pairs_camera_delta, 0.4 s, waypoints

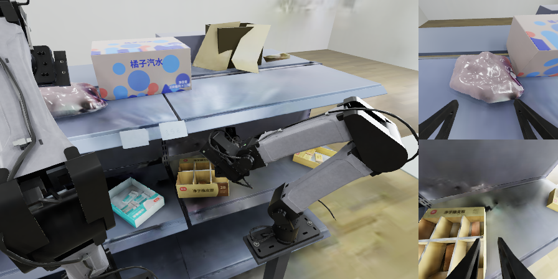R 69 79 783, 3 1 100, 100 -5 -3, 31. L -357 -125 492, -31 3 95, 93 -16 31, 92. Camera 583, 0 -85 -52

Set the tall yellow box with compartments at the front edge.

R: position x=-9 y=+8 z=+3 rotation rx=-4.9 ry=-0.5 rz=-1.6 grip=+1 | L: position x=+0 y=+0 z=+0
